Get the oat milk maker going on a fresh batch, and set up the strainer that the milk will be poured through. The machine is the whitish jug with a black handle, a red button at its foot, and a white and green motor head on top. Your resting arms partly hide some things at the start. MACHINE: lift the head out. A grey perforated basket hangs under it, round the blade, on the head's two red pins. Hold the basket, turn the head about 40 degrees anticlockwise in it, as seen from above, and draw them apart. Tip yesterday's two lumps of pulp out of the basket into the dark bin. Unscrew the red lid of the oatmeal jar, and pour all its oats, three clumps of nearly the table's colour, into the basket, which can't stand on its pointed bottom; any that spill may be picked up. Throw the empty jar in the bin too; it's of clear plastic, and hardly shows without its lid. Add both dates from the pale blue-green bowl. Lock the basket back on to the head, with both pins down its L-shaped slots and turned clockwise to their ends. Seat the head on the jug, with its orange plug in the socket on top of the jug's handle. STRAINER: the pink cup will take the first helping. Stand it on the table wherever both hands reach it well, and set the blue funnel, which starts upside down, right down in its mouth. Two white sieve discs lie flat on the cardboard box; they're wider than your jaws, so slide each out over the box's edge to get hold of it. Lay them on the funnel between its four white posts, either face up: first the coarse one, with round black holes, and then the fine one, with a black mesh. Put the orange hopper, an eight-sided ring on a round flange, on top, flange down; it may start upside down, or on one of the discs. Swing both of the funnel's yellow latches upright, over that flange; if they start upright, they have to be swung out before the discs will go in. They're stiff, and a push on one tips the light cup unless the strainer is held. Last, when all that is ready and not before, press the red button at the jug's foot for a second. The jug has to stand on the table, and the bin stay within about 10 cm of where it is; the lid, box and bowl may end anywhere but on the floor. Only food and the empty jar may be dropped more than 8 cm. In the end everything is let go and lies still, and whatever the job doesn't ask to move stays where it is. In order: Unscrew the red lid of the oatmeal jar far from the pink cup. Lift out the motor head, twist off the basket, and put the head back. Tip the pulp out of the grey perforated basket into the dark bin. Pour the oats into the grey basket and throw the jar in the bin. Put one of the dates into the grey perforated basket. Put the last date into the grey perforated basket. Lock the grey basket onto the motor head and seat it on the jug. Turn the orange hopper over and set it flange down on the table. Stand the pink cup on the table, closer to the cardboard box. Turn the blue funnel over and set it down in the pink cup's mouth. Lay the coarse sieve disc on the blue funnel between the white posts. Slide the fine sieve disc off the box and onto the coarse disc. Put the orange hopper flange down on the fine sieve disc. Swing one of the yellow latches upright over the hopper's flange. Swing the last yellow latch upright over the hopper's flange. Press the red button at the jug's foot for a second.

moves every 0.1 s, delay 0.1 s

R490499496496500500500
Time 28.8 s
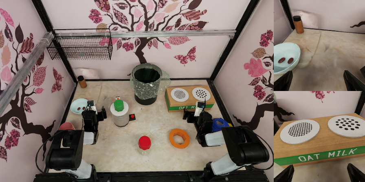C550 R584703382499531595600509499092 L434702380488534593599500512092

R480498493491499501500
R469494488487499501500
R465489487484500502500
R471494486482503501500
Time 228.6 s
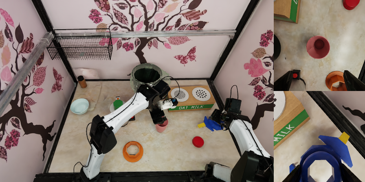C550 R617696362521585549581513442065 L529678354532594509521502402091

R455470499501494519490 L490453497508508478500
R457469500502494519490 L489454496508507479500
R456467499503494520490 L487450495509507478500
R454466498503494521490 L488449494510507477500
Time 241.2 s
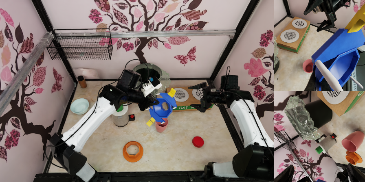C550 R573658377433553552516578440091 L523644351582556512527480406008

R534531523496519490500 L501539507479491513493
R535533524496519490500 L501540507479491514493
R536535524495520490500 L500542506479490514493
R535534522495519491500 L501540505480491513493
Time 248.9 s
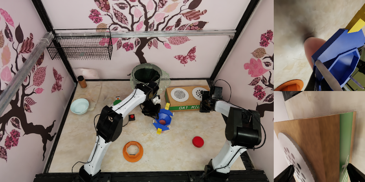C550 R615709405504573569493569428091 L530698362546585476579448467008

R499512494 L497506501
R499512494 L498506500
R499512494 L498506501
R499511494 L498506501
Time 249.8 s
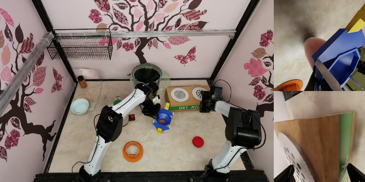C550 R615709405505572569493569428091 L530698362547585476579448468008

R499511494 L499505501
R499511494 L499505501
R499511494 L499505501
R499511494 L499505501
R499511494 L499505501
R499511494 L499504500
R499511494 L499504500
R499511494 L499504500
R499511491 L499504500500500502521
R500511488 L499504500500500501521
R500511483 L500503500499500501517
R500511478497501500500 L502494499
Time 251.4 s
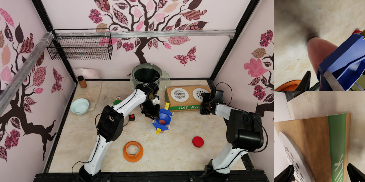C550 R616709402505569572493572431091 L529700363544586475581450469028

R500511469493501501500 L480460505505502498500
R499511472493500500500 L474461501506503498500
R499511477493500500500 L468463490510505498500
R498511480493500500500 L464458483516506498500
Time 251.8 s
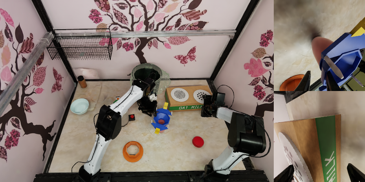C550 R616709397505569572493572431091 L523696365543587477582452468028

R498511482493500501500 L463460476521507496500
R498511482493500501500 L469464477526509495500
R498511482493500501500 L479473484524508494500
R498511482493500501500 L484483486524508494500
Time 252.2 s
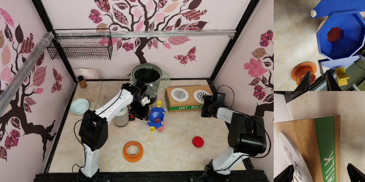C550 R616709397505569572493572431091 L510690355539591485581458459028

R498510483493500501500 L486491483524508495500
R498510487494500501500 L486494478524509495500
R498510490495500501500 L488491477525509495500
R499510492495500501500 L492491478526509493500
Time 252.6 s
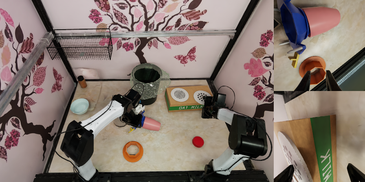C550 R616709395505570571493571430091 L501693345537593496579467449028

R499509493496500501500 L491495477525509494500
R499509493496501501500 L491498477524509494500
R499509493496501501500 L491499478524509494500
R499509493496501501500 L491500478524508493500
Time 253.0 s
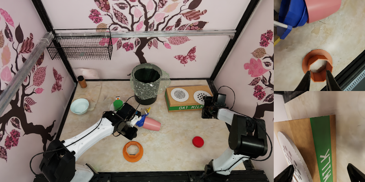C550 R616709395505570571493571430091 L494698333537592509575477438028

R499509494496501501500 L498494488519506493500
R499509494496501501500 L498494490519506493500
R499509494496501501500 L500495492518506493500
R499509494496501501500 L496500486517506494500
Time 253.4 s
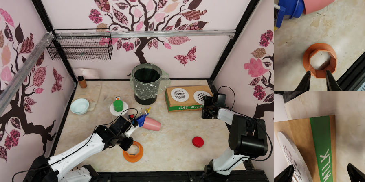C550 R616709395505570571493571430091 L489702325539590520571485431028

R499509494496501501500 L497497487516506494500
R499509494496501501500 L500493493515505494500
R499509494496501501500 L502492496513504494500
R499509494496501501500 L503492498511503494500
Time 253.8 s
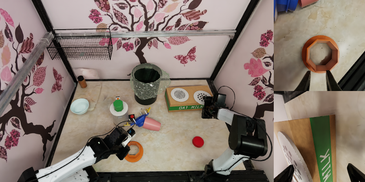C550 R616709395505570571493571430091 L486706318540587527567492426028

R499509494496501501500 L503492498509503494500
R499509494496501501500 L504492498509503494500
R499509494496501501500 L504491498508503494500
R499509494496501501500 L504491497508503494500
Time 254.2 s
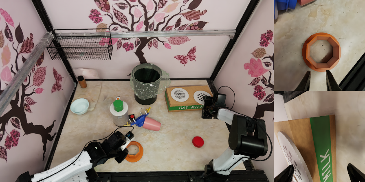C550 R616709395505570571493571430091 L484708316541586531565496424028

R499509494496501501500 L504491497508502494500
R499509494496501501500 L505491499507502494500
R499509494496501501500 L506490501505501494500
R499509494496501501500 L507489503504501494500
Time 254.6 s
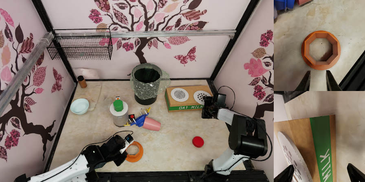C550 R616709395505570571493571430091 L483709314542584534564499423028

R499509494496501501500 L508488503504501494500
R499509494496501501500 L508488503504501494500
R499509494496501501500 L508488503504501494500
R499509494496501501500 L507489503503501494500
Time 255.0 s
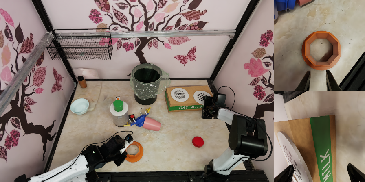C550 R616709395505570571493571430091 L483709314542584535564500423028

R499509494496501501500 L506492502502501496500
R499509494496501501500 L504496500
R499509494496501501500 L503498499
R499509494496501501500 L502499499
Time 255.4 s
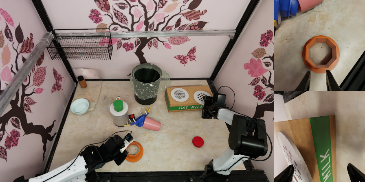C550 R616709395505570571493571430091 L484707315545581537564499423028

R499509494496501501500
R499509494496501501500
R499505496496501501500
R499500499496501501500
R499493503496501501500
R498485507497501500500
R499478507
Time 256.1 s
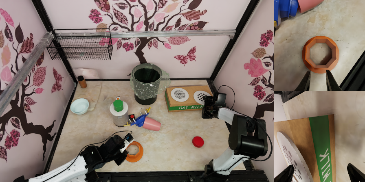C550 R616709394504573568493569428091 L484707315546581537563499423028

R501471508
R502463501503501499500
R503456496506501498500
R504452490508501498500
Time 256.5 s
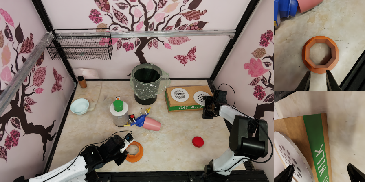C550 R615708390503579561491561421091 L484707315546581536563499423028

R506450491512500497500
R507457499514500496500
R506464503517498497500
R505468506519497497500
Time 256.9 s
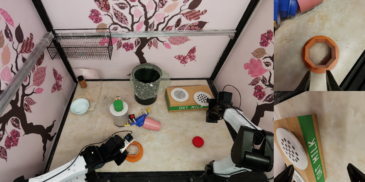C550 R616703380504581558490558419091 L484707315546581536563499423028

R505468512520497497500
R506462523527495496500
R507459532533494496500
R509460534537493496500
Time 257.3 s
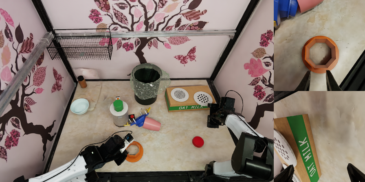C550 R616705374501580560489559420091 L484707315546581536563499423028

R509456537540492495500
R509451540543491494500
R509446542544490494500
R510443541545490493500
